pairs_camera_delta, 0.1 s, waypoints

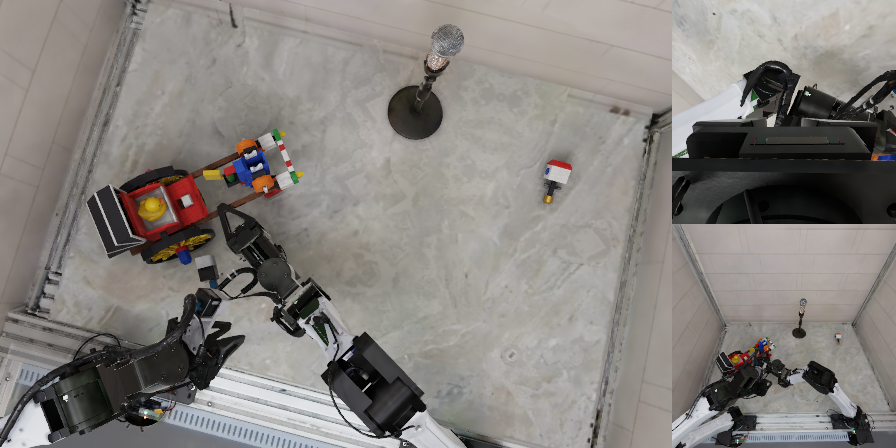R -209 -27 1038, -65 -75 14, 4 16 99, 10. L -169 179 892, 64 -19 75, -71 -51 48, 30. Camera 1139, 0 -13 -99

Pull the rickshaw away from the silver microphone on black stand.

R: position x=+0 y=-1 z=-3 rotation rx=+1.5 ry=-1.5 rz=+1.3 grip=-10 | L: position x=+0 y=-1 z=+0 rotation rx=+0.2 ry=-0.2 rz=-0.4
